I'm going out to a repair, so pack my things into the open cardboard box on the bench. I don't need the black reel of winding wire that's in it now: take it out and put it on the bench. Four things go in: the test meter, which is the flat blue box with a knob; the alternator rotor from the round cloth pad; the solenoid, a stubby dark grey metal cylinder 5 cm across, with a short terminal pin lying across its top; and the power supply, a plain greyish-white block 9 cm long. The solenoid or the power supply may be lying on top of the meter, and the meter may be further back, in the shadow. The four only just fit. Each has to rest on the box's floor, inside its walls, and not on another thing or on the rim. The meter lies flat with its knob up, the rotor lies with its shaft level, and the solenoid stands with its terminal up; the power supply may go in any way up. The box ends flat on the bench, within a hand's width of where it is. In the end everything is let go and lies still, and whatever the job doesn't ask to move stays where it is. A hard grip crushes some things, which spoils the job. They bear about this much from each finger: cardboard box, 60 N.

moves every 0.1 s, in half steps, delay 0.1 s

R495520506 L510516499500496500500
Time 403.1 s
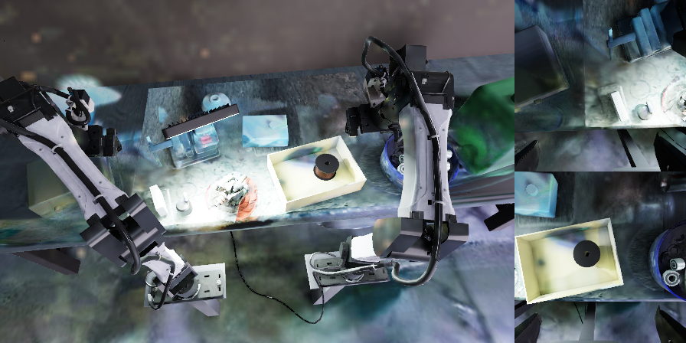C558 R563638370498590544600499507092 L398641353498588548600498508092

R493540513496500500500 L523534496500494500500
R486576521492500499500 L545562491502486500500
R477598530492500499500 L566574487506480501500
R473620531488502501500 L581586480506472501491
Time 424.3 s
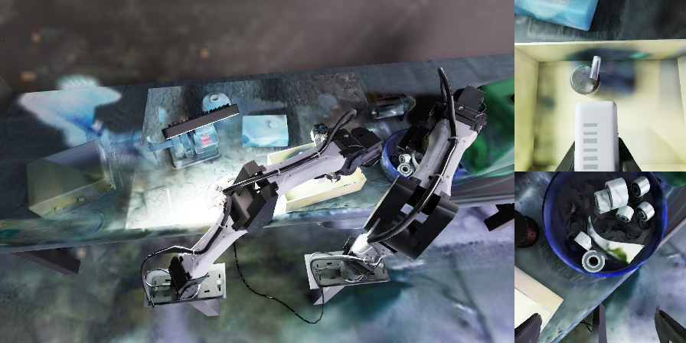C558 R609662366525592530577500436091 L539687371484581556596499529027

L508548497
L501554494
L498552496
L496552500
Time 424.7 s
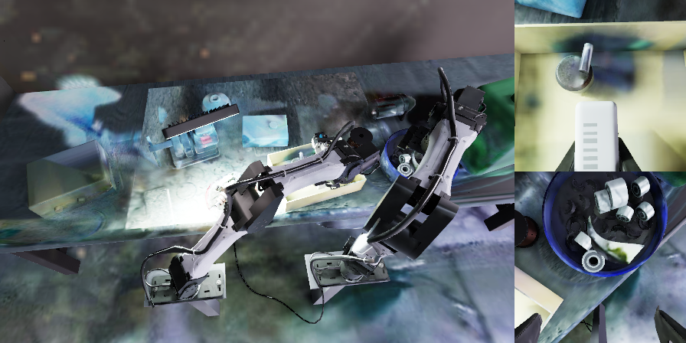C558 R609662366525592530577500436091 L541697371485581557596498528027

L496546500
L496542498
L496532500
L496530498
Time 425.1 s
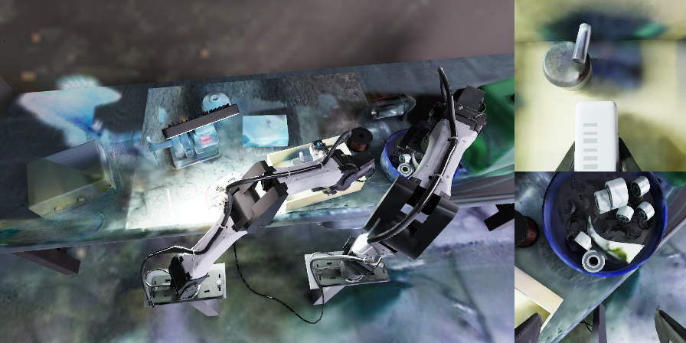C558 R609662366525592530577500436091 L541705371486581558596497528027

L493536493494498503490
L491542487489498505490
L495538487491498505490
L495538489491500505490
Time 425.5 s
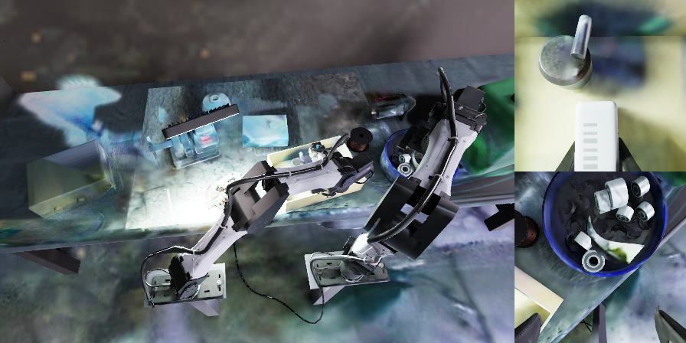C558 R609662366525592530577500436091 L540707371486581557596496529027

L495532489492500503490
L495528489492500503490
L495528489492500503490
L495528489492500503490
L495528489492500503490
L495528489492500503490
L495528491494500503490
L495526491494500503490
L495526491494500503490
L495526491494500503490
L495526491494500503490
L495526491494500503490
L495526491494500503490
L496514496496500502520
L498504500500500500520
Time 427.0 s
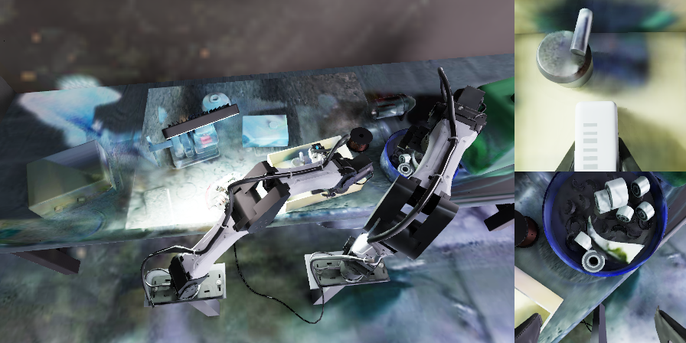C558 R609662366525592530577500436091 L540708371486581557596497529027

L499464506504498498517
L503418512511498495500
R479506512500488500500 L488376515515492492500
R459510524500478500500 L474340517520488484500
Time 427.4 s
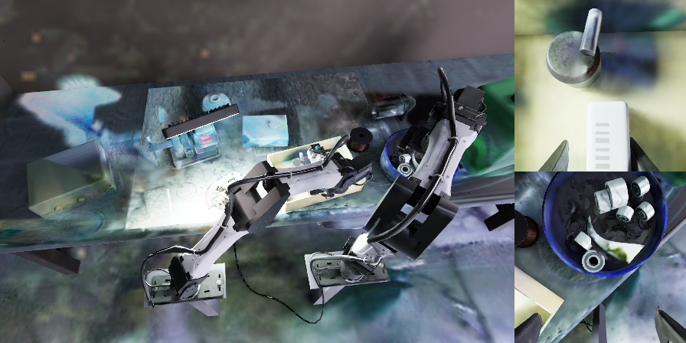C558 R609662366525592530577500436091 L538707370482581555596501529045

R418522550500460500500 L427346510518476482506
R384532570500446500500 L389360504516466480506
R359542578498436502495 L350398496509456487516
R355544581496434502495 L334436495503452492513
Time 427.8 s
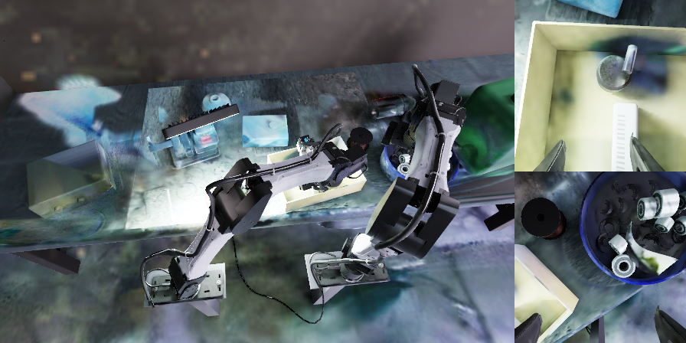C558 R596664375519591536589500454090 L526693367478581554592499538054

R355550581494434501491 L334456487502452496522
R355554581494432499493 L340458477503452494516
R355548581496432500490 L343452477503454490518
R354540583498430500493 L345446482503456486510
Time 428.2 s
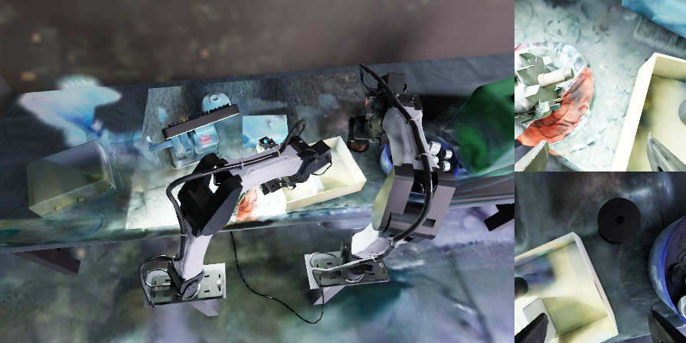C558 R571671390505592539599499490079 L498691362462582543580506560081

R354532589502428500490 L350446494504462482508
R352528589504428500493 L355448505502468480500
R348528587504426500491 L407482508504482484500
R348528587502424500494 L457514508503496490500
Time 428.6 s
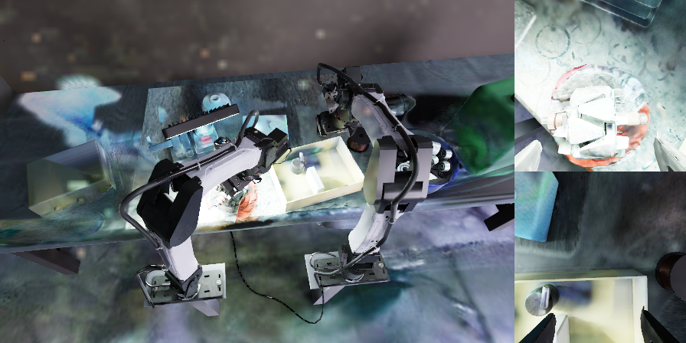C558 R548678404490593536596500527066 L474687359458585531564503577091

R346526588504424500494 L492516503503504494500
R346526584502424500500 L496498502
R349530577502424502500 L497484508506504497500
R353532575504426502500 L497480510506502497500
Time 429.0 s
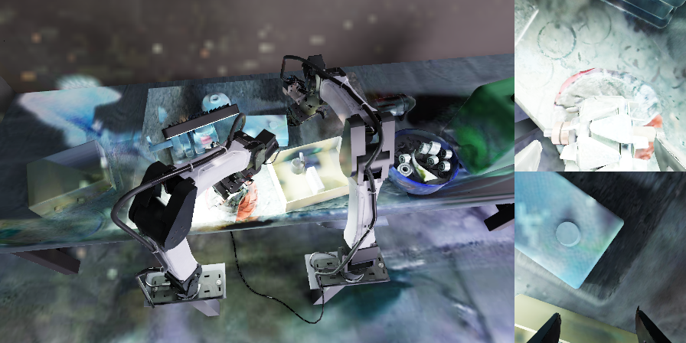C558 R524683419478593529580500561059 L471692359460587530563503578091

R398548548504446502500 L497478510506502499500
R439562522506466503500 L497476512508502497500
R474542501504482502500 L497476512508502497500
R487526493498490502500 L497476512508502499500
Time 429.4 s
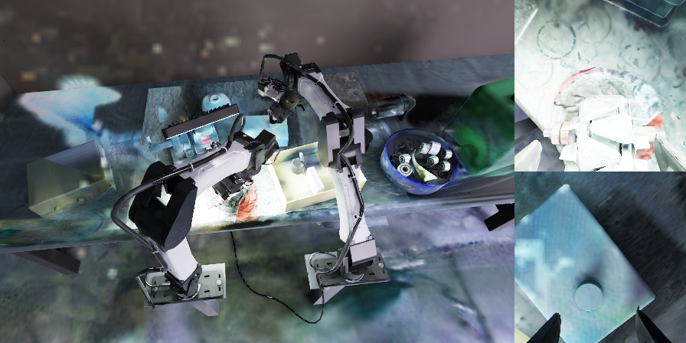C558 R509690428470592525562499578059 L471692359460587529563503577091

R489518487496494502500 L497476512508502497500
R491516489 L497476512508502497500
R491516489 L497476512508502499500
R491514489 L497476512508502497500
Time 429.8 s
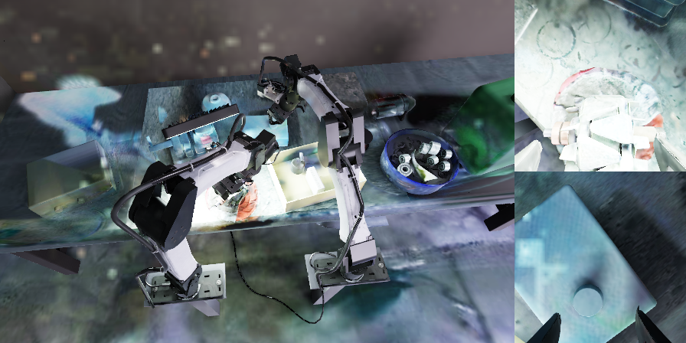C558 R509691428469592525561499580059 L471692359460587529563503577091

R491512489 L497476512508502497500
R491514489 L497476512508502497500
R491512489 L497476512508502497500
R491512489 L497476512508502497500
R493512489 L497478510508502499500
R491512489 L497480508506500499500
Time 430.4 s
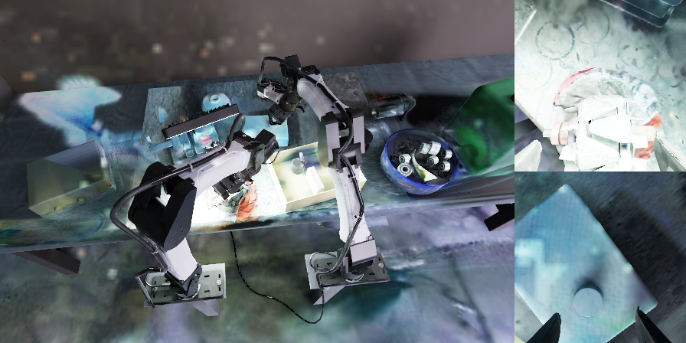C558 R509691428469592525561499580059 L471691359461587530564502577091

R491512489 L497486508
R491512489 L497488508
R491512489 L497488508
R491512489 L497488508
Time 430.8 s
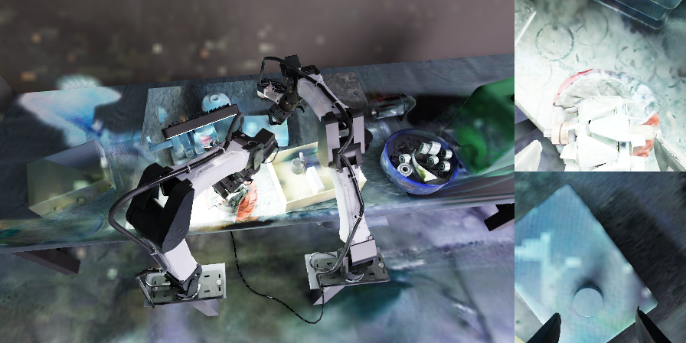C558 R509691428469592525561499580059 L471691359461587531564501577091

R493510491 L497488508
R493508491 L499488508
R493508491 L499488506
R493508491 L501490506
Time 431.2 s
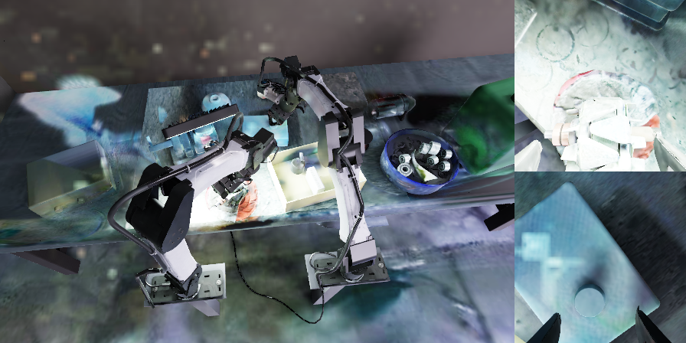C558 R509692427469592524560500580059 L470691359461587531564501577091

R493506493 L501490506
R493506493 L501490506
R493506493 L501492506
R493506493 L501490506
R493506493 L501490506
R485520492500496500500 L501490506
R477534490502496498500 L501492506
R484554480496496496500 L501492506
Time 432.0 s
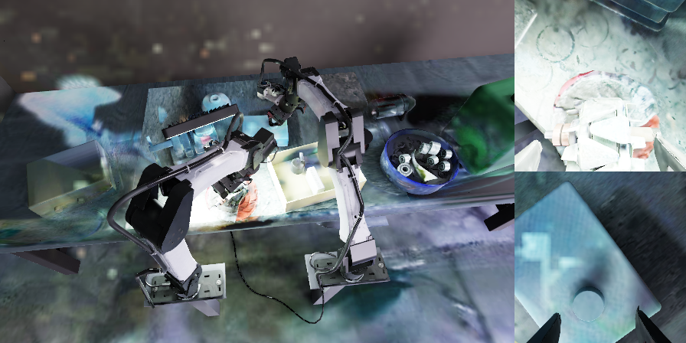C558 R509694428469592525560499580059 L470690359461587531564501577091

R493564475491498493500 L502492504
R506564477489500489500 L502492504
R515578471483502486500 L502492504
R515576471483502486460 L502494504
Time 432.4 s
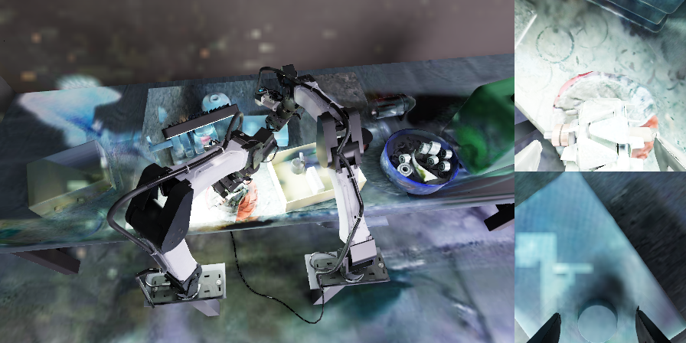C558 R507699426468592524559500581059 L470690360461587532564501577091

R513576471483500486460 L502494504
R517572474484502484462 L502496502
R519570472484502484467 L502496502
R517570472484502484467 L502496502
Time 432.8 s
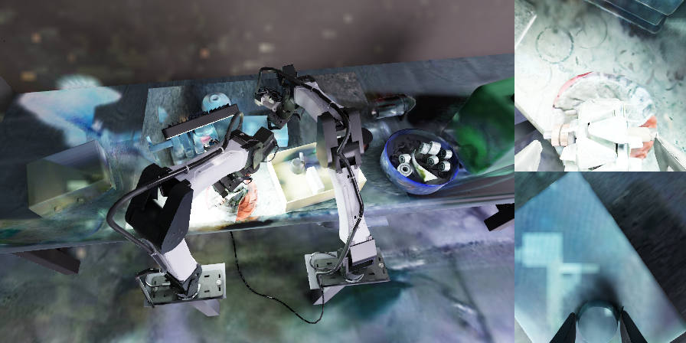C558 R506699426467592523559500581034 L470690360461586532564500577091

R517570472484502484467 L502496502
R501478490502500498490 L502496502
R487384509521498510490
R494358497525496513490
R501332488531496515490
R508336483533496515490
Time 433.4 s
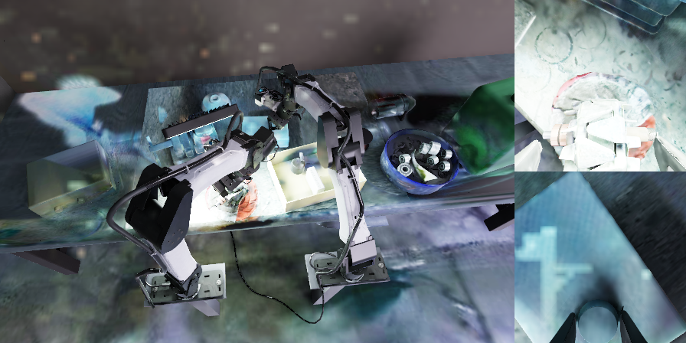C558 R507696424468592523558500581034 L471689360461586532564500577091

R513360473527496513490
R508398481519498512490
R505430492515498512490
R502442500513500509490
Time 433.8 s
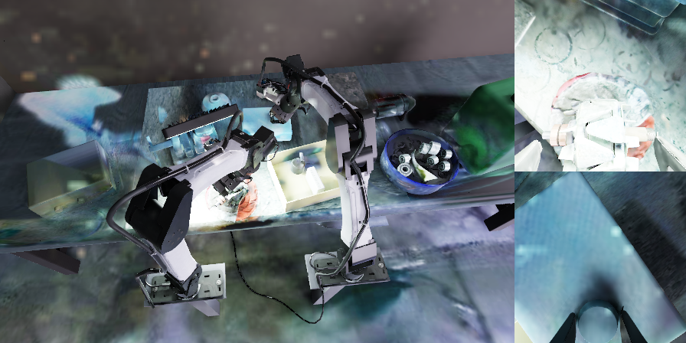C558 R508684420466589529557495582034 L471689360461586533564499577091

R500438504513500511490
R497428506515500512490
R497428508515500512490
R497428508515500512490
R497428508515498512490
R497428508515498512490
R497428508515500512490
R497428508515500512490
R497428508515500512490
R497428508515500512490
R497428508515500512490
R497428508515500512490
R497428508515500512490
R497428508515500512490
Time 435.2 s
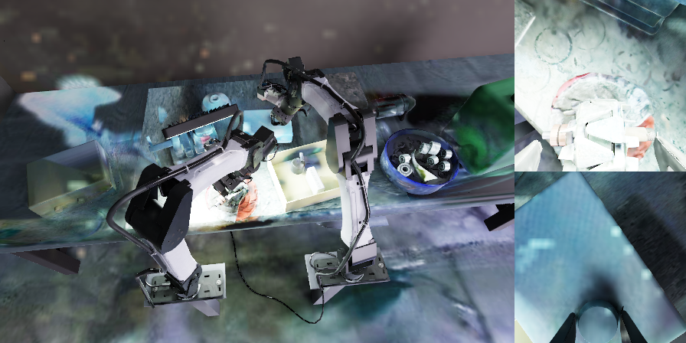C558 R509685420466590528557496582034 L471689360461586533564499577091

R497430508515500510490
R495438506513498509490
R493458505509498507490
R493476505506500505490
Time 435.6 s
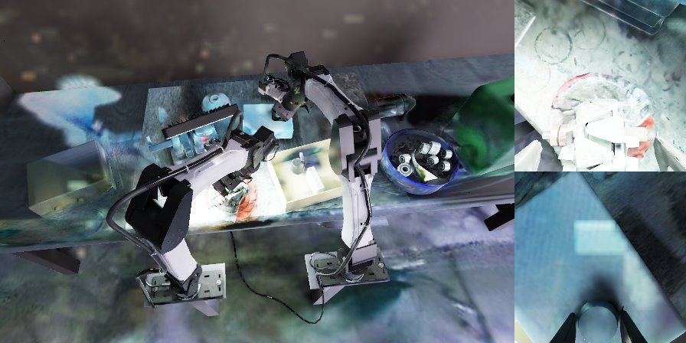C558 R509679420463587531557495582034 L471689360461586533564499577091

R495484508506500503490
R497484508
R497484508
R497484508
R512472497498510500490
R529458489492522495490
R564442463490548497490
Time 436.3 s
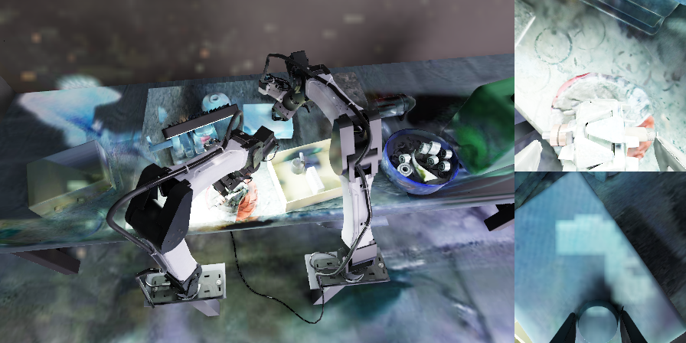C558 R510679418463588529558497582034 L471689360461586533564499577091

R594428448496572498490
R621434418498594502490
R633454405500606504490
R635482400498612504490
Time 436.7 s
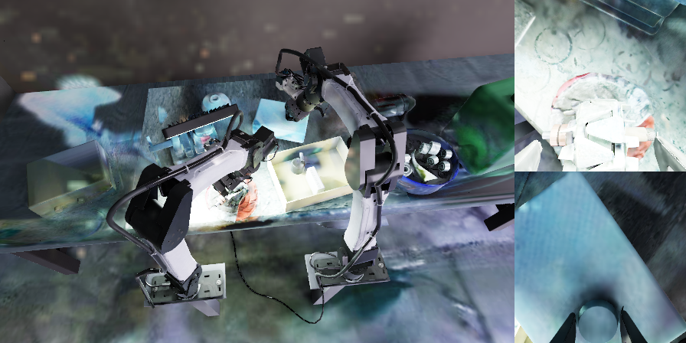C558 R523667408473589538580499559034 L471689360461586533564499577091

R637500400496614504490
R641500402496616504490
R645490405498618504490
R629504419498604500490
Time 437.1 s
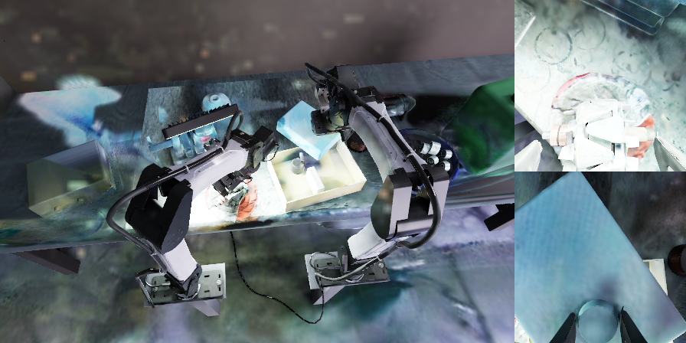C558 R543662389492588546599504511034 L471689360461586533564499577091

R609522435498588498490
R574554464493558493490
R548576481487536493490
R531570495487520491490
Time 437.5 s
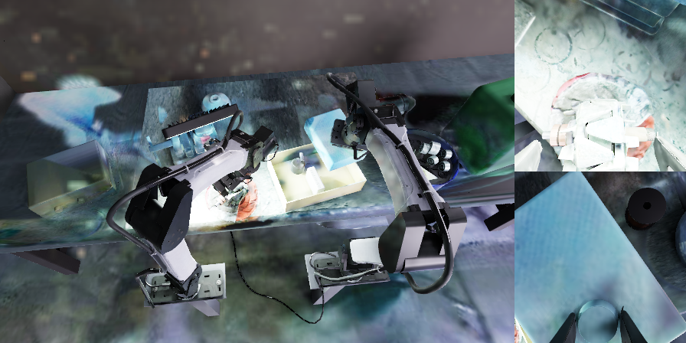C558 R556663379506588546596507474034 L471689360461586533564499577091

R524554501491514491490
R524542505493512489490
R524538505493510489490
R524534503493510489490
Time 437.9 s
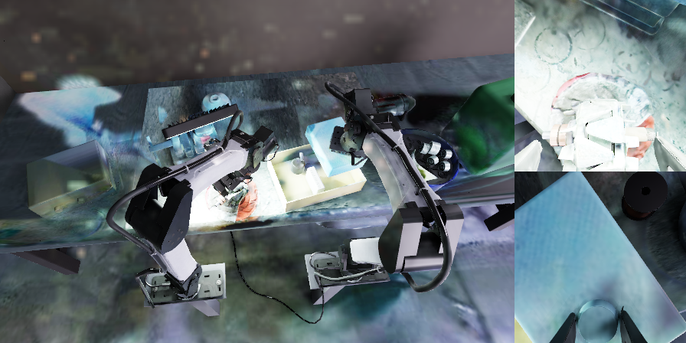C558 R557669378507590544595507470034 L471689360461586533564499577091

R524528503493510489490
R522526504495510489490
R522524504495508489490
R520524504495508489490
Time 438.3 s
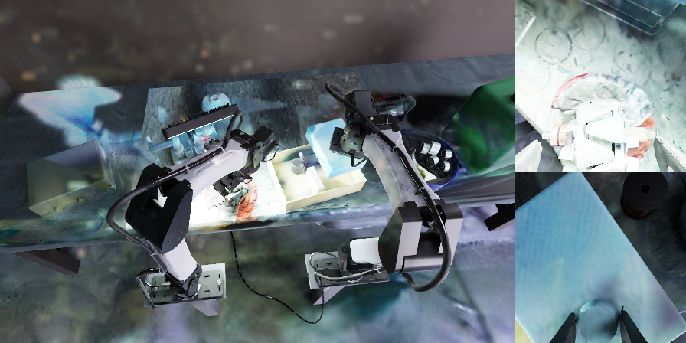C558 R557670378507590544595507470034 L471689360461586533564499577091

R520522502493508489490
R520522502495508489490
R520522504495508489490
R520522502495508489490
R520520504495508489490
R520520504495508489490
R520520504495508489490
R520520504495508489490
R520520504495508489490
R518520502495508489490
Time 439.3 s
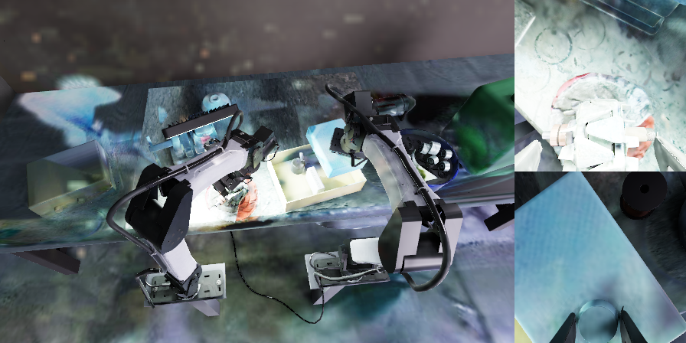C558 R558670378508590544595507469034 L471689360461586533564499577091

R516518502493506491490
R510512501495504493490
R506508501
R506506501
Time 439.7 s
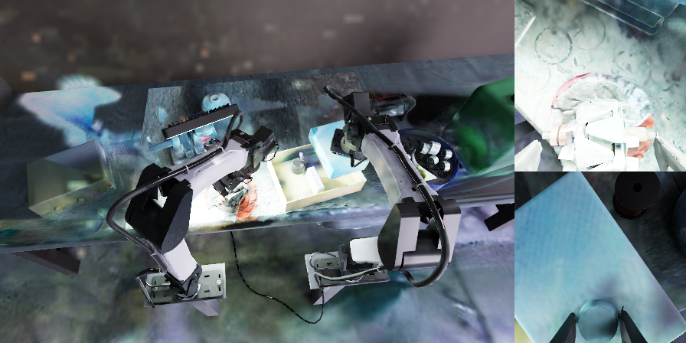C558 R559672378511590542594503467034 L471689360461586533564499577091

R504504500
R504506500
R504506500
R504506500
R504506500
R504506500
R502506500
R502504500
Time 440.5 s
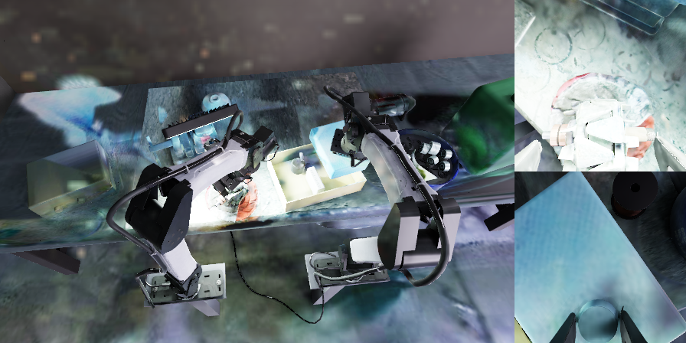C558 R560672378512590542594502467034 L471689360461586533564499577091

hold
hold
hold
R500512498
R498522496496500500490
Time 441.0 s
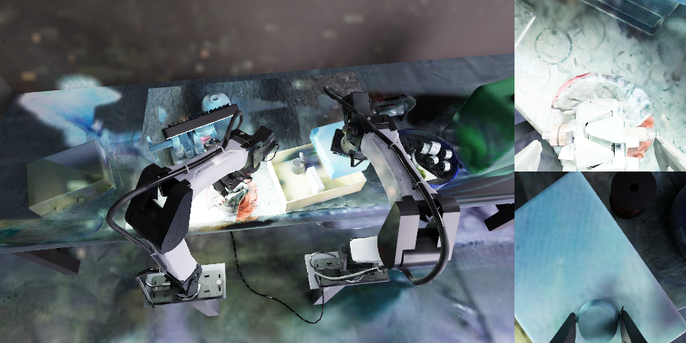C558 R560673378513590541594502466034 L471689360461586533564499577091

R499530494
R499532494494502499490
R499532494
R499532494496500500490
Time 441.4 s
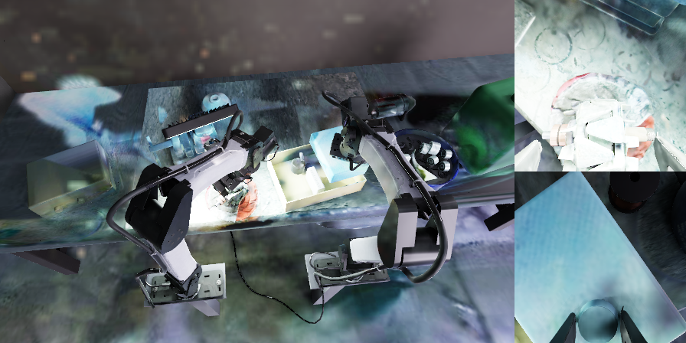C558 R560677378513591539594501466034 L471689360461586533564499577091

R499532492494500499490
R499532492494500499490
R499532492494500499490
R499532490494498499490
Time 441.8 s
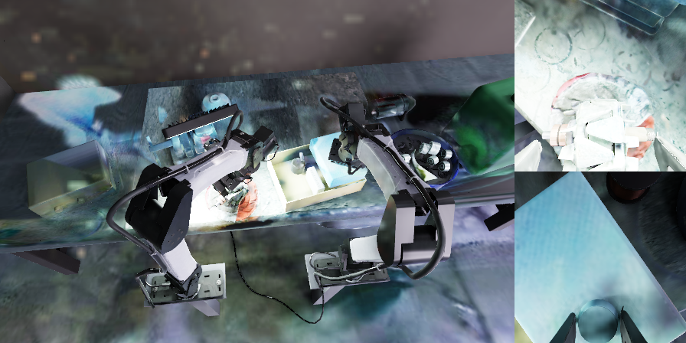C558 R561683376514592537594500465034 L471689360461586533564499577091

R497534492
R496536496
R496544498498498500490
R498550500
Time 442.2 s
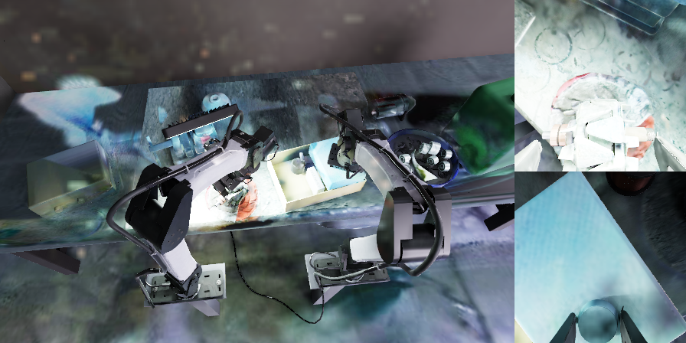C558 R561688376514592536594499465034 L471689360461586533564499577091

R498554498500498500490
R496554498
R497546494
R496538496
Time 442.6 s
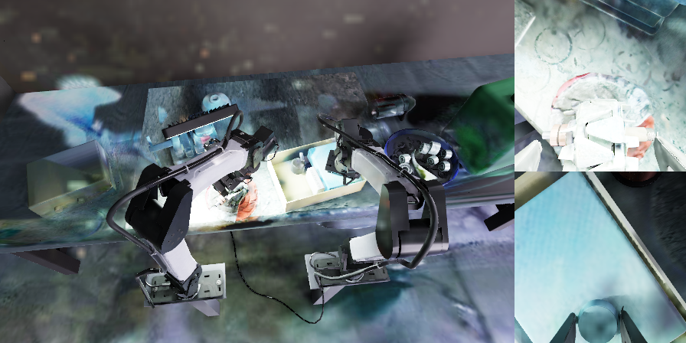C558 R561696376514592537594500465034 L471689360461586533564499577091

R495532487494498501490
R497536476488498501490
R497534474486498501490
R497534474486498501490
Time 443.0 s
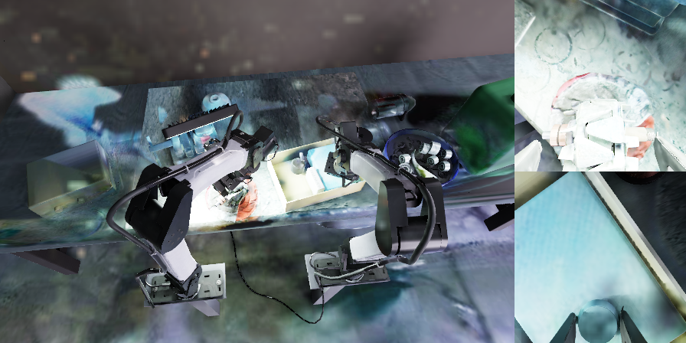C558 R560698377514591538594501465034 L471689360461586533564499577091

R497534474486498501490
R497534474486498501490
R497534474486498501490
R497534474486498501490
R497534474486498501490
R497534474486498501490
R497518488494498499519 L498516498502500498500
R498502500500498500519 L498534498
R503464506506500499516 L493548491500498500500
R509424513512500499500 L490556485
R534396483510506499509 L489552487
